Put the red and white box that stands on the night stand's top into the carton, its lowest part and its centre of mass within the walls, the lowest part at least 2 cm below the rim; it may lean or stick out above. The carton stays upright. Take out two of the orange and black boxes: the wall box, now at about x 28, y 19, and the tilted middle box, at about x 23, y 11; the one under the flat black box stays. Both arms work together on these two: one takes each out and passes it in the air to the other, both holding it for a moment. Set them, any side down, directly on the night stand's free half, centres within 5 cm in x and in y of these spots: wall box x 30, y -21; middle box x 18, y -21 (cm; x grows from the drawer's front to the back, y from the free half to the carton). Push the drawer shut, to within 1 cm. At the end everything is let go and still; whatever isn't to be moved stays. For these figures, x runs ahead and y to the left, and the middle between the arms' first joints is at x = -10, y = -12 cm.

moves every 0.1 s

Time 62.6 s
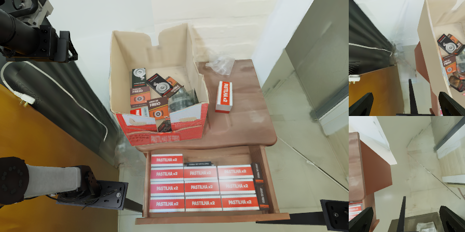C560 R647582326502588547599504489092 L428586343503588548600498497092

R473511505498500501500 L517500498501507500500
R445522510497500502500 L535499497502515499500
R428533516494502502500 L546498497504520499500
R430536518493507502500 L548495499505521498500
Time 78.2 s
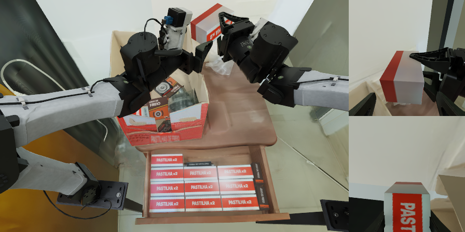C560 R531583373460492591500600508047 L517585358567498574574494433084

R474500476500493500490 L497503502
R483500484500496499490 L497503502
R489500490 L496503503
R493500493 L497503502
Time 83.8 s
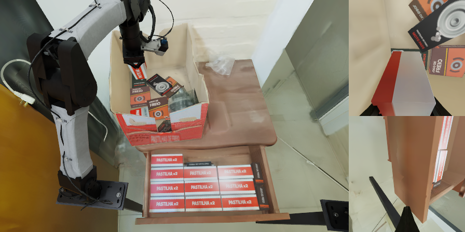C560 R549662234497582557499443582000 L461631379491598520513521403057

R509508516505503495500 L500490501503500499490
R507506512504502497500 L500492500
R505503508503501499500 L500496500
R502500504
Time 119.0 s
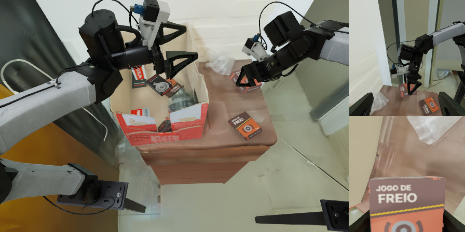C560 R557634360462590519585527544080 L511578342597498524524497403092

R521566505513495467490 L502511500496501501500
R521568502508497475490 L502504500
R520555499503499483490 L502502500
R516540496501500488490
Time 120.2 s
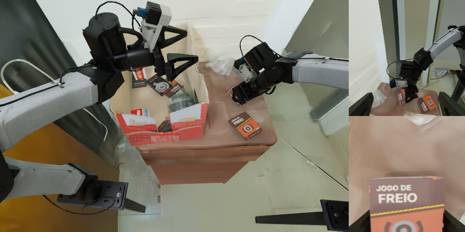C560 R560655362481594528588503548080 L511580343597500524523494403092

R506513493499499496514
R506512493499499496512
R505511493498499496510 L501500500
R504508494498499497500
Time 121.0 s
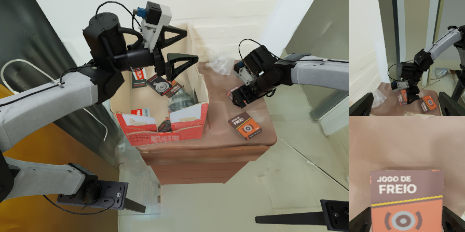C560 R562657360485596526587500549091 L511580343597500524523494403092

R496451507504500503500
R493437510506500504500
R493429510507500505500
R493427510507500505500 L501500500
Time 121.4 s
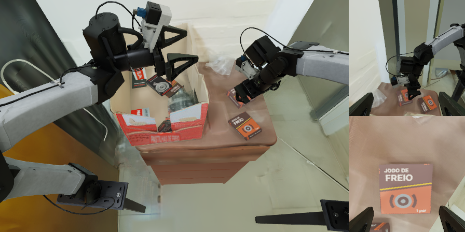C560 R562648359487597523587500549091 L511580343597500524524494403092

R494433509506500504500
R494440508506500504500
R495455508506500504500
R495467507506500504500
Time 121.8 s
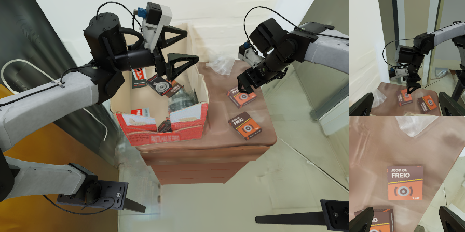C560 R562637360487596523587499549091 L512581343597500523523494403092

R496475505505500504500
R497476504504501504500
R496476504504500504500
R496476504505500504500
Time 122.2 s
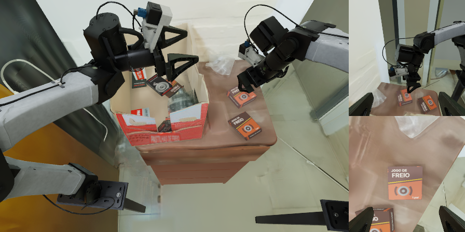C560 R562635360487596524587499549091 L512581343597500523523494403092

R497479504504500504500
R498484502503500503500
R498490502502500502500
R499496500
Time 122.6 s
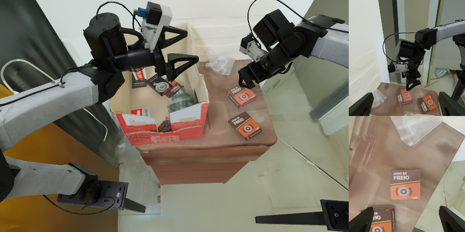C560 R561630361485595528587500549091 L512581343597500523523494403092

hold
hold
hold
hold
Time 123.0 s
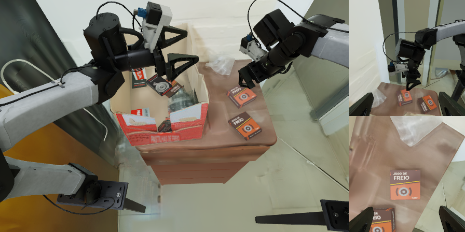C560 R561630361485595528587500549091 L512581343597500523523494403092

hold
hold
hold
hold
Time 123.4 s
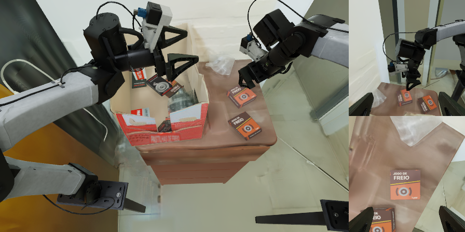C560 R561630361485595528587500549091 L512581343597500523523494403092

hold
hold
hold
hold
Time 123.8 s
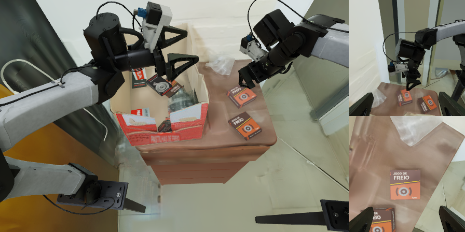C560 R561630361485595528587500549091 L512581343597500523523494403092

done
